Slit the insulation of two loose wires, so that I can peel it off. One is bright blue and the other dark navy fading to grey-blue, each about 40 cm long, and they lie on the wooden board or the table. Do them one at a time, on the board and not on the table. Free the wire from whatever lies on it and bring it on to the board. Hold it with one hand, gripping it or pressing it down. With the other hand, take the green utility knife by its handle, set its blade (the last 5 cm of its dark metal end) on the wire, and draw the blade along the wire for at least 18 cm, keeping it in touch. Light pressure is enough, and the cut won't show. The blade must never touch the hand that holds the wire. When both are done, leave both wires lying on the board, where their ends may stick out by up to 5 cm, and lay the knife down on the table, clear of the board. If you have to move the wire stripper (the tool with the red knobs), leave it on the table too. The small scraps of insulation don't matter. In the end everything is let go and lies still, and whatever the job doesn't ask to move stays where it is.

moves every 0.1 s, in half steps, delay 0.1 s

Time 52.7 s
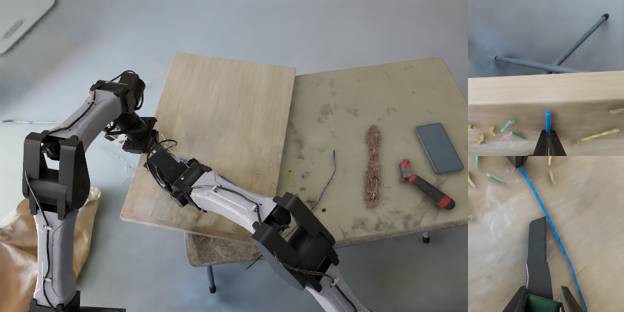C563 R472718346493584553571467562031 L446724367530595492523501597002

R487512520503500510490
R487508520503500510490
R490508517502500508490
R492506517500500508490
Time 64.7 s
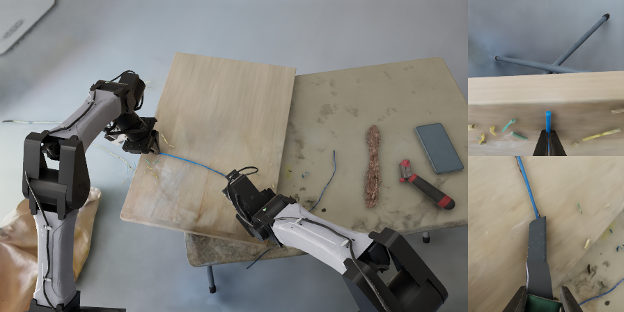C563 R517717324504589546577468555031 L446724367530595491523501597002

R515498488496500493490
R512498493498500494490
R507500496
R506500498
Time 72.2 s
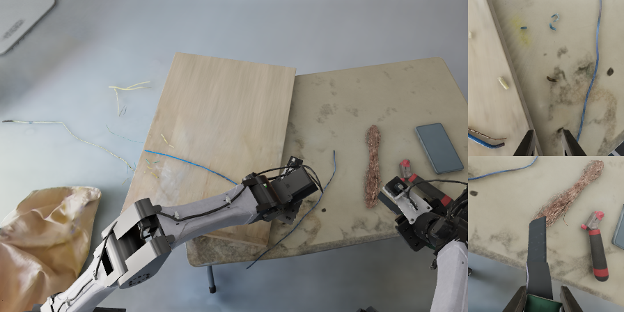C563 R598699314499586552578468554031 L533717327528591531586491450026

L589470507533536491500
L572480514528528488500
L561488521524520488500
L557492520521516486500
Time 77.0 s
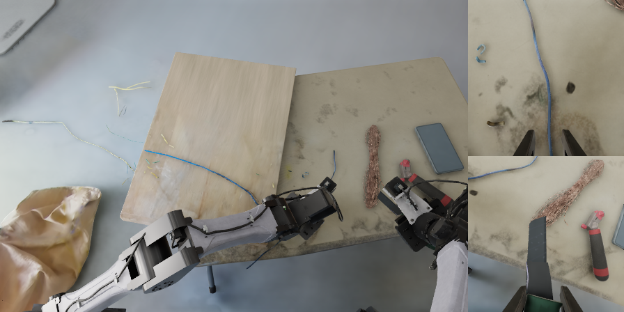C563 R598699314499586551578468554031 L549727325539584538569501428026

L505530503
L502534501
L502538501
L502538499
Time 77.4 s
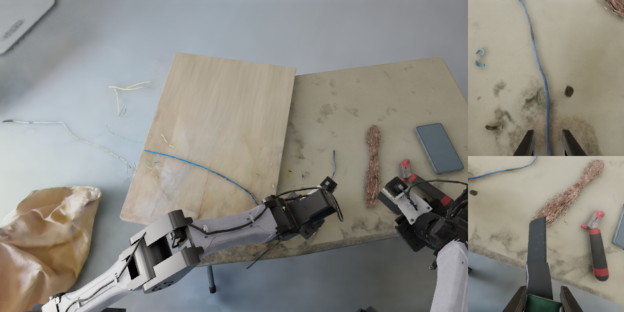C563 R598699314499586551578468554031 L550727326541583539569500428026

L500536500
L500536500
L498536501
L498536501
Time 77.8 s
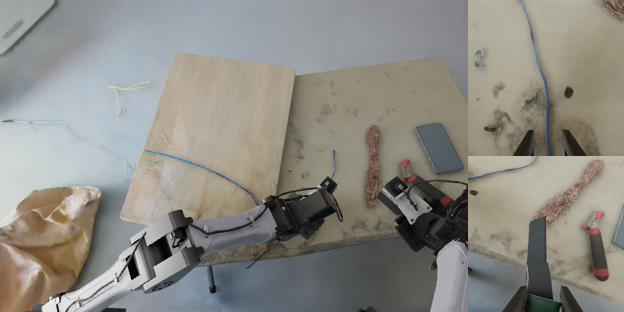C563 R598699314499586551578468554031 L550727326541582539569500428026

L498536501
L498536499
L496536499
L494532500
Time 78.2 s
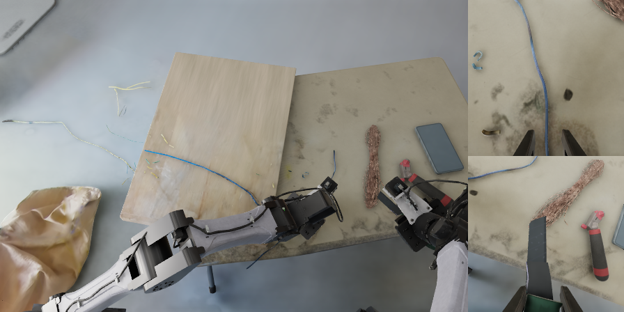C563 R598699314499586551578468554031 L550728326542582539569500428026

L496518499
L498506499
L498506499
L498506499
L498506499
L498506499
L496506501
L498506499
L498506499
L498506499
L498506501
L498506499
L498504501
L498504501
L498504499
L498504499
L498504499499500502474
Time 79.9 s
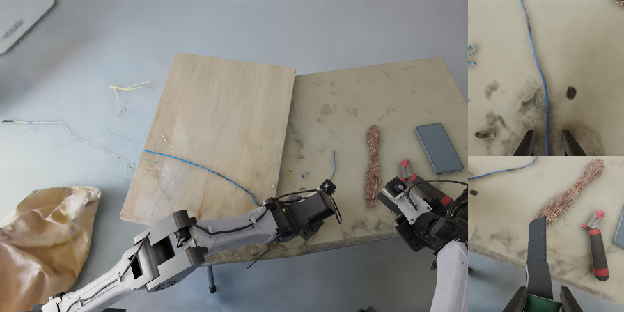C563 R598699314499586551578468554031 L550730326541583539569500427026

L498504501499500502474
L494506500499500502491
L493504498
L493504498
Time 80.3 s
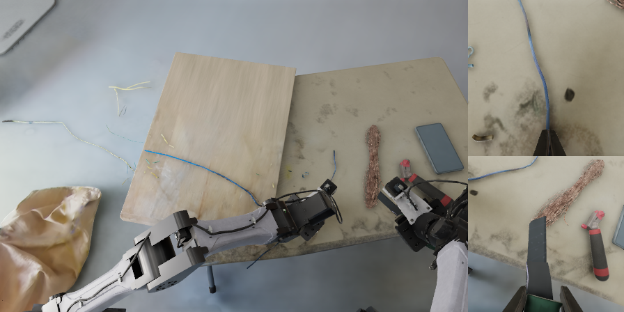C563 R598699314499586551578468554031 L551730326541582539569500427001

L493504496
L493492498
L493480496
L493448496
L495414497
L497374497
L502338499
L504352501502500493499
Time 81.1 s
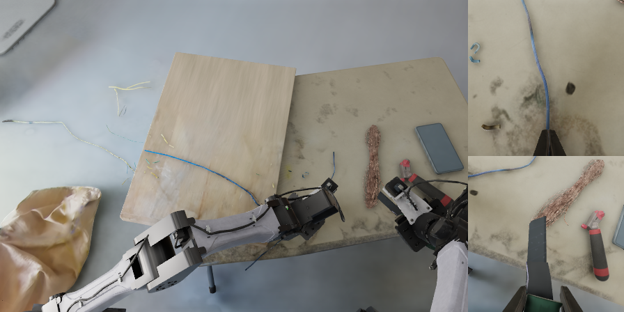C563 R598699314499586551578468554031 L549727325537585537569502427001

L502342501504500491499
L499334498504500491499
L502344499505500488499
L502354501505500486499
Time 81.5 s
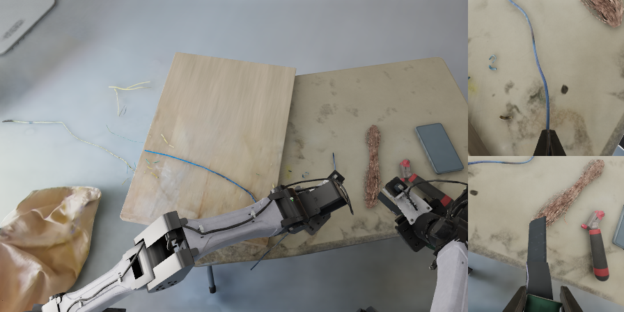C563 R598699314499586551578468554031 L550716326536586537569502427001

L493378498504500491499
L495388497504500491499
L500398500505500488499
L500412500505500488499
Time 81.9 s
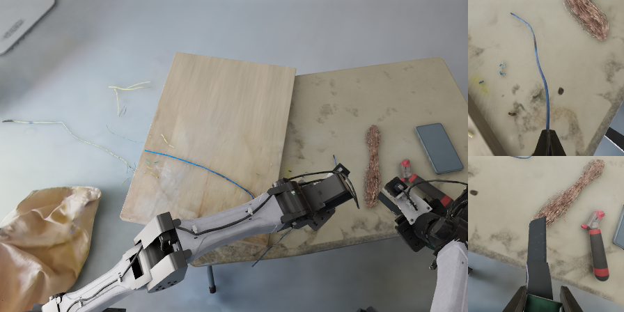C563 R598699314499586551578468554031 L550709326536586537569502427001

L500418500505500488499
L502418501505500488499
L502416501505500486499
L505418503505500486499
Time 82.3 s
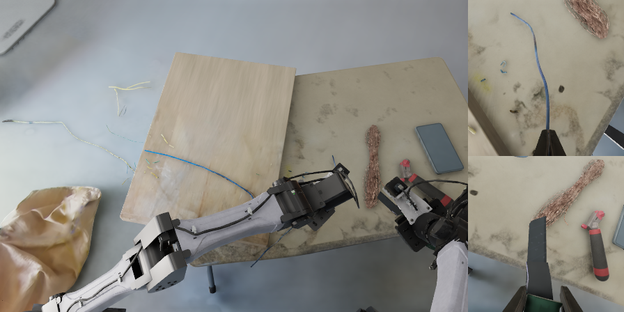C563 R598699314499586551578468554031 L550708325535586536569503427001

L505426503505500486499
L505438503505500488499
L504462501502500493499
L502486501
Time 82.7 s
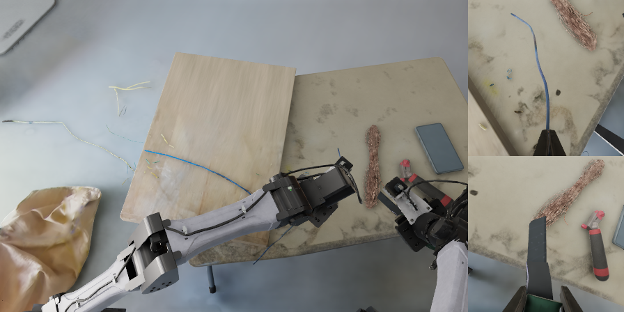C563 R598699314499586551578468554031 L550699326539584538569501427001

L500508500
L498520499
L498522499
L498522499
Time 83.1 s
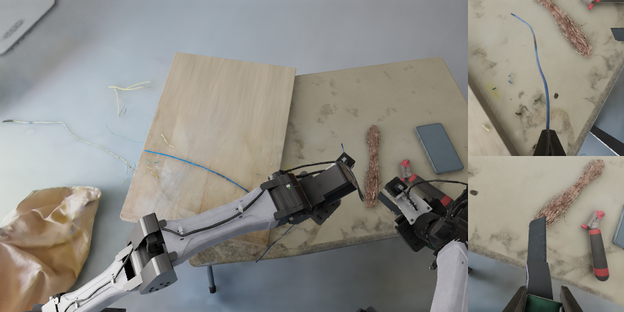C563 R598699314499586551578468554031 L551696326541583539569500427001

L500520500
L500520500
L500518500
L500518500
L500518500
L500518500
L500518500
L500516500
L500510500
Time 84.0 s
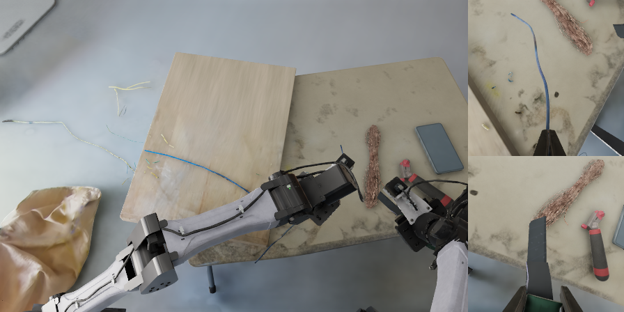C563 R598699314499586551578468554031 L551697326540583538569500427001

L500504500
hold
hold
hold
L490496501501506498499
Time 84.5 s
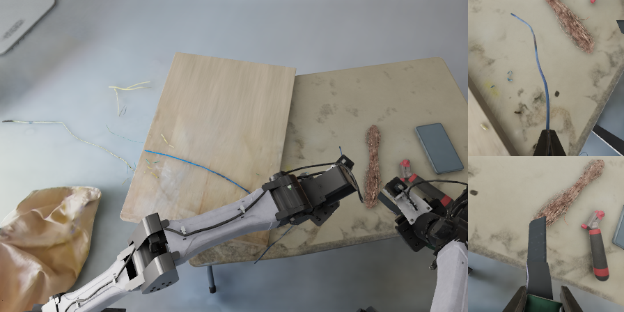C563 R598699314499586551578468554031 L551698326540584538569501427001

L479494499501510498499
L454474500501524496499
L446416508506534484499
L470378518511530472499
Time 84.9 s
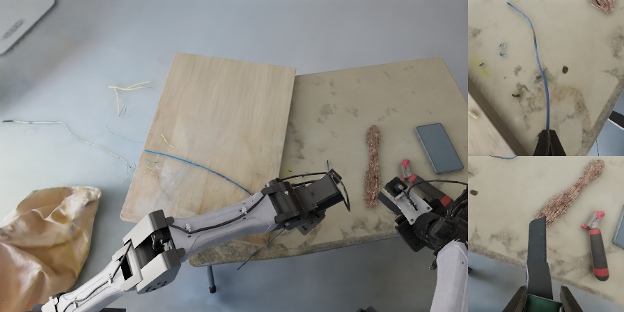C563 R598699314499586551578468554031 L542711322531590530564504423001

L477364521514534467499
L474384511513540470499
L467418499509538479499
L454426500507540481499
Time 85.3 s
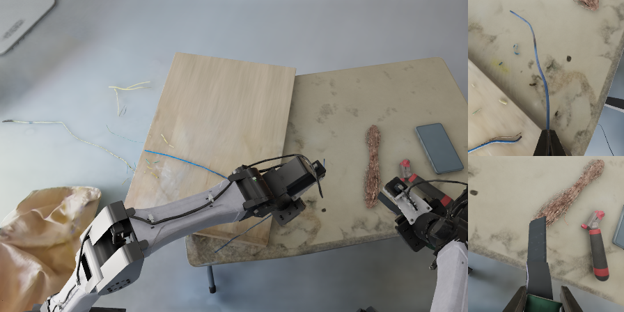C563 R598699314499586551578468554031 L532701324540588525552501415001

L451420503509544479499
L458420499509540481499
L455412502511542478499
L449416497509546479499
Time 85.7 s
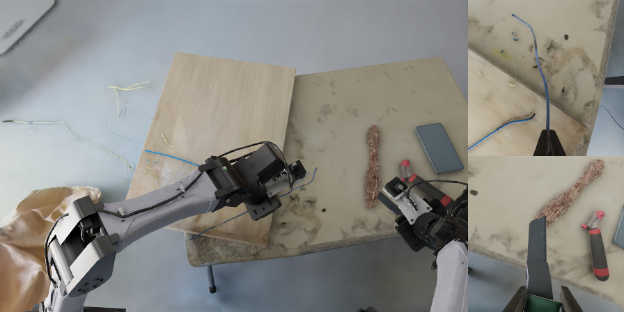C563 R598699314499586551578468554031 L522699324545588517538498407001

L452428492508542483499
L442434491508544483499
L431444483505546486499
L432452477504544491499
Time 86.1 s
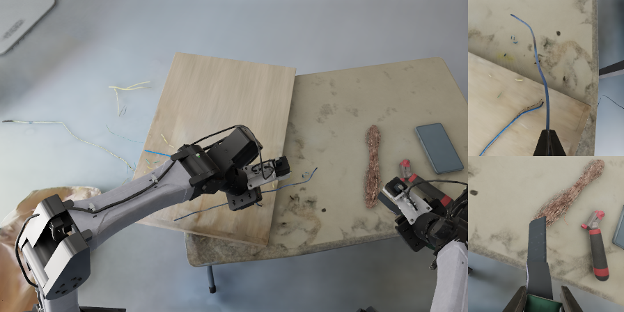C563 R598699314499586551578468554031 L513693326551585509521498402001

L426454478504544491499
L421458474502548491499
L421464469500544492499
L418464470500544492499
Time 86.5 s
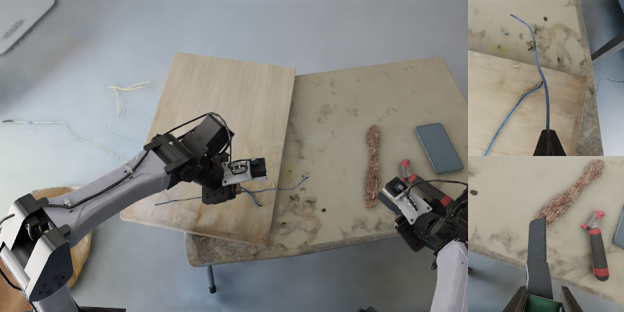C563 R598699314499586551578468554031 L502692326553585500503498400001

L414464465500548492499
L422464463500546492499
L417472462500546492499
L414478457498548492499
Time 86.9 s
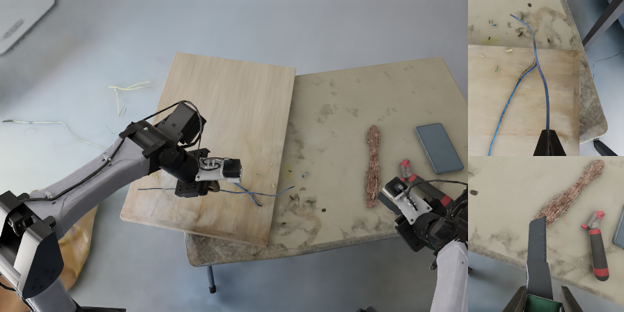C563 R598699314499586551578468554031 L490691327553584491485499401001

L429478459498540492499
L445502459498530492499
L462530458496524493499
L473530462496518493499
